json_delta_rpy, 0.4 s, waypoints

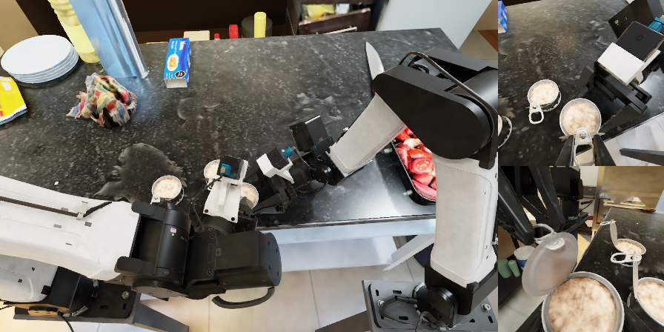R 188 18 48, -44 89 -15, 89 45 3, 63. L 144 31 118, 81 -21 -55, -26 -96 -1, 21. Camera -80 -1 562, 56 3 -83, 3 -100 -1

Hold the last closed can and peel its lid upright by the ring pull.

{"right": {"position": {"x": 20.2, "y": -9.7, "z": -23.5}, "rotation": {"roll": -5.4, "pitch": 0.9, "yaw": -6.1}, "grip": 0.24}, "left": {"position": {"x": -45.4, "y": 4.0, "z": -11.1}, "rotation": {"roll": -4.5, "pitch": -10.7, "yaw": -3.9}, "grip": 0.00}}
